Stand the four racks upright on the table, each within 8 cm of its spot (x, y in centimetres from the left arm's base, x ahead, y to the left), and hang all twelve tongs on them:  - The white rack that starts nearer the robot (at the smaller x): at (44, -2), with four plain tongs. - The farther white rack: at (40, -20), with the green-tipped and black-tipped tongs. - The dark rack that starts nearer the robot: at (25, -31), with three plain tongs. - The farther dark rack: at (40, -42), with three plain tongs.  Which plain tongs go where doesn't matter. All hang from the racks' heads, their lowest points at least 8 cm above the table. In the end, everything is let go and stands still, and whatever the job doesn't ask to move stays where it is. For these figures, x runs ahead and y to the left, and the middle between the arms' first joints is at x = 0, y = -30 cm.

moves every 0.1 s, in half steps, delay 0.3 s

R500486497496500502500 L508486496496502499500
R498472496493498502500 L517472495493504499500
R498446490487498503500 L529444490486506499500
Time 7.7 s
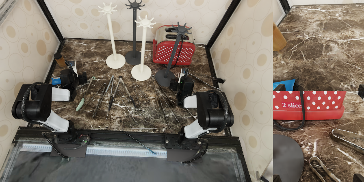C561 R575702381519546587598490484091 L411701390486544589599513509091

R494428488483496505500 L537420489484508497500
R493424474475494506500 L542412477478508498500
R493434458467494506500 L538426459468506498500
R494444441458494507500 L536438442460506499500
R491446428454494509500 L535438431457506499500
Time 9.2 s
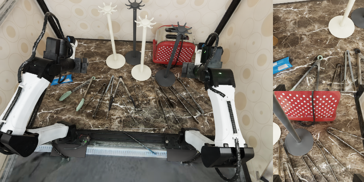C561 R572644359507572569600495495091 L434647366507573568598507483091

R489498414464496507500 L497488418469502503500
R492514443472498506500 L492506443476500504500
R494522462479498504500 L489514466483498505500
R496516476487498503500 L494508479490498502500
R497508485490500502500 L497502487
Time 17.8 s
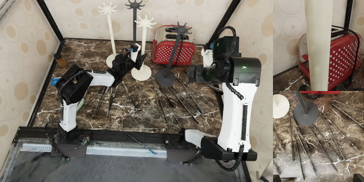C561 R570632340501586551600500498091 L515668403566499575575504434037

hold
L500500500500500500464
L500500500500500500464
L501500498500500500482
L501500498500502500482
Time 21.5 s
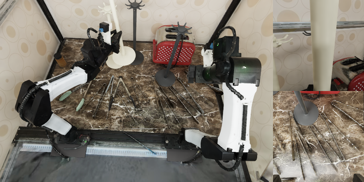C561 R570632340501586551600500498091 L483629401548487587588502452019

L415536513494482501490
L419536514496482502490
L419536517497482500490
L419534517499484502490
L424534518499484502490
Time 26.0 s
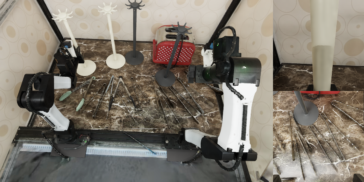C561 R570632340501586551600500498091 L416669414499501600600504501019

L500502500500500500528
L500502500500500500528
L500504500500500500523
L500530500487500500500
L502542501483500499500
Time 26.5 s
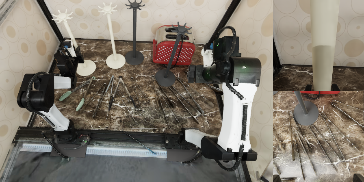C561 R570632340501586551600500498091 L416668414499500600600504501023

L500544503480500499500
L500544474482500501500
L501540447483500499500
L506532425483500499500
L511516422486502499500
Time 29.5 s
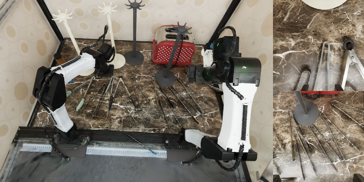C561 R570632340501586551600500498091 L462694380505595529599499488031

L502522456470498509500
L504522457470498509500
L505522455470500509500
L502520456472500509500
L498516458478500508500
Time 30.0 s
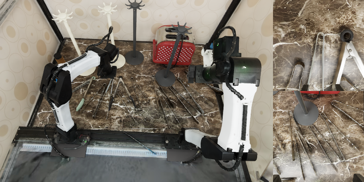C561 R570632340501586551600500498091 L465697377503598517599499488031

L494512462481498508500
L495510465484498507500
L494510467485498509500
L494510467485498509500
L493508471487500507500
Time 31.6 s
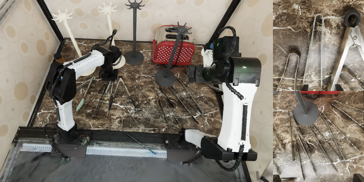C561 R570632340501586551600500498091 L466700371499600503599501489031

L496554505
L499548507
L499540507
L498536506
L497534503
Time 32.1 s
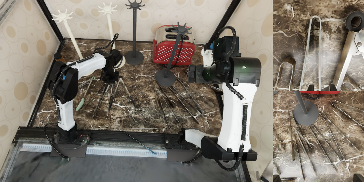C561 R570632340501586551600500498091 L467707372500600504599501489017

L494532501
L494530498499500502500
L493530497
L493530497
L491524495
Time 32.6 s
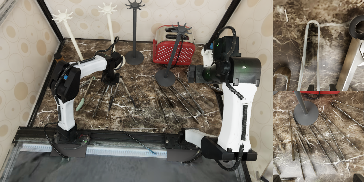C561 R570632340501586551600500498091 L467711372501600505599500489017

L493518497
L493514499
L491514498
L491514498
L493514497
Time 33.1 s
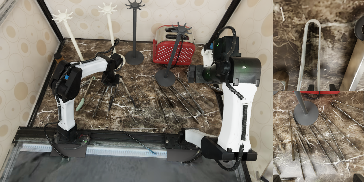C561 R570632340501586551600500498091 L467714372500600505599500489017

L494510498
L496506499
L496502502
L496502502
hold
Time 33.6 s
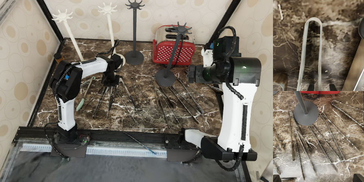C561 R570632340501586551600500498091 L467715372500600504599501489017

hold
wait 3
L498500499499500502483
L498500499499500502483
hold
hold
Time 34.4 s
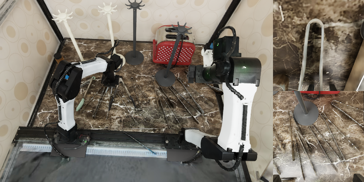C561 R570632340501586551600500498091 L466716372500600504599501489011

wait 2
L501476498
L501454498
L500432500
L503414503
L489392501512500494498
L474374500522502492498
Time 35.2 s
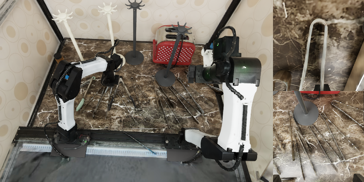C561 R570632340501586551600500498091 L466714371498600503599502488003

L459352500532502489498
L448344501537504489498
L440354498540504489498
L434368496542504490498
L433384500546506491498
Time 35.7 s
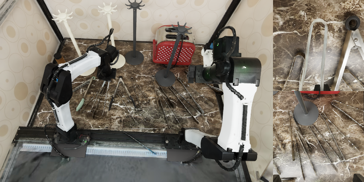C561 R570632340501586551600500498091 L463695373502599512599499488003

L435396504549506490498
L442408515554506490498
L448412523557506490498
L453414529561506488498
L458412533564506487498
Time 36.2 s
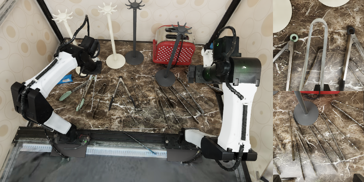C561 R570632340501586551600500498091 L449674372508593535599496488003

L464410535567508487498
L468406536570508487498
L470400537571508488498
L471392536573508489498
L474382536574510491498
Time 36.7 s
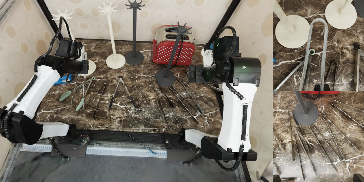C561 R570632340501586551600500498091 L435665373510580560599496488003

L475376534576510492498
L475370534577510493498
L476366532579510494498
L478360534579512497498
L479354532581512498498
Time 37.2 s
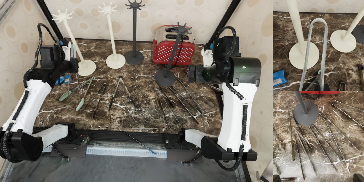C561 R570632340501586551600500498091 L425656377512558581599496488003

L481350539581512501498
L483348543583514502498
L492358548576514505498
L497374549570514505498
L509394528556514504498
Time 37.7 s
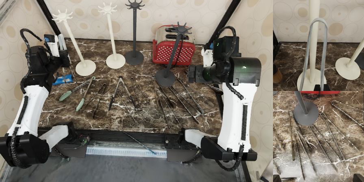C561 R570632340501586551600500498091 L417643384512529595599497488003

L512406507546512504498
L515414491536510503498
L514424488532508502498
L513432487527506501498
L511434486526506503498
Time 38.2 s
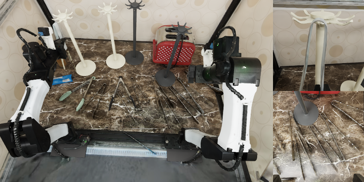C561 R570632340501586551600500498091 L414635393515509598599500485003

L510440488524504502498
L507450488520504503498
L505462491514502501498
L503480497507502501498
L500494500
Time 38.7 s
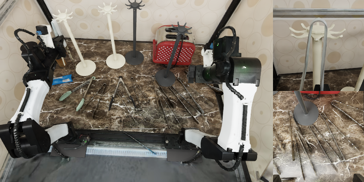C561 R570632340501586551600500498091 L415630393518501598598502482003

hold
hold
hold
hold
hold
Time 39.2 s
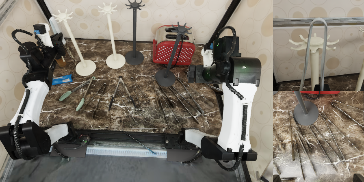C561 R570632340501586551600500498091 L416626392519496598598503481003

L498498512
L498494522
L497494529
L500494528
L503494525
L505492522
L505490522
L507490523
L509492528
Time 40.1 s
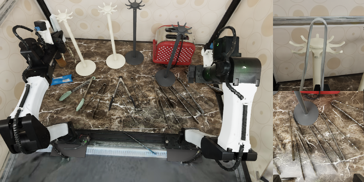C561 R570632340501586551600500498091 L415626396519498598598503481003

L509492533
L509500533
L508508532
L506518521504498498498
L506524512502498494498
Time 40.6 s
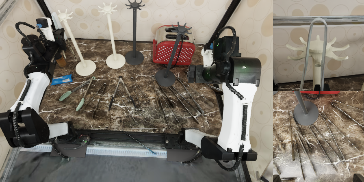C561 R570632340501586551600500498091 L416627401519498598598503481003

L505524507502498494498
L506534505499498492498
L506536505498498493498
L508538506496498492498
L506538505496498492498
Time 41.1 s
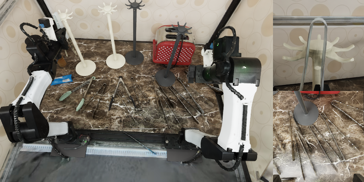C561 R570632340501586551600500498091 L416629404519496598598501481003

L506530505497498495498
L506530505497500495498
L506530505
L506536505
L506534505
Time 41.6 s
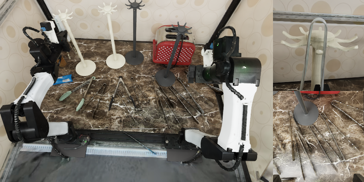C561 R570632340501586551600500498091 L416632404518496598598497482003

L506526505
L506522505
L506522505
L506522505
L507522503
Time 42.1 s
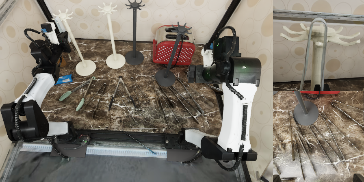C561 R570632340501586551600500498091 L416634404518495598598496482003

L505520504
L503512503
L500504500
hold
hold
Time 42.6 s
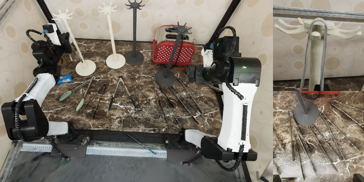C561 R570632340501586551600500498091 L417636404518497598598496481003

hold
hold
L501498498501500498514
L501498498501500498513
L500498500500500500510
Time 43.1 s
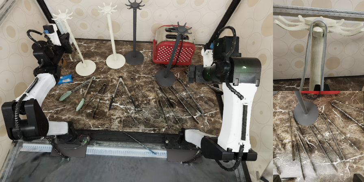C561 R570632340501586551600500498091 L417637404518497598598496482003

L500504500
L498506499
L498506499
L500506500498496509500
L503506500499492517500
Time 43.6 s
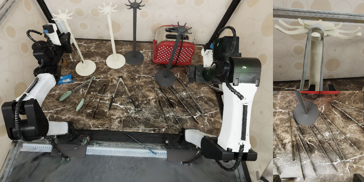C561 R570632340501586551600500498091 L417636404518495598598496482015

L510506500499480517500
L514504501497470513500
L515504504498460509500
L508504506496454505500
L497506510496446505500
L490504515495442503500
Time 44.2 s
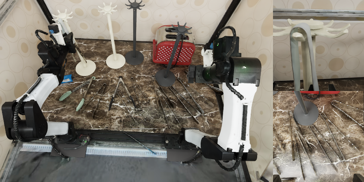C561 R570632340501586551600500498091 L421636405511496599599501489015

L487502520495438503500
L485494522497436503500
L484492520497436503500
L483492517499438502500
L478490511499450502500
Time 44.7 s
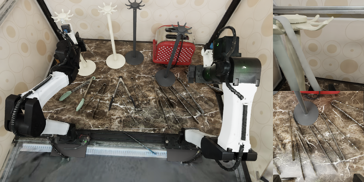C561 R570632340501586551600500498091 L427637407484498599599503516015

L481490508500456500500
L482488509500458500500
L490490512500458500500
L496494515499460502500
L494498513499462502500
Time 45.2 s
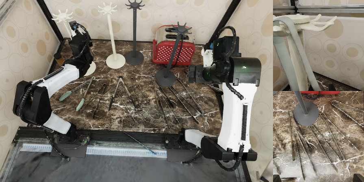C561 R570632340501586551600500498091 L426637411455499589589504545015

L494498508497472503500
L492498504497482503500
L494496501499492502500
L499496504
L502496507
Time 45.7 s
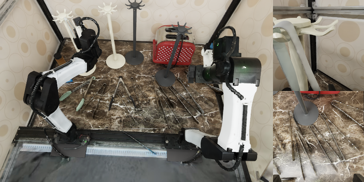C561 R570632340501586551600500498091 L426637413437499578578504563015

L502496507
L502498507
L502500507
L502502504
L502502504
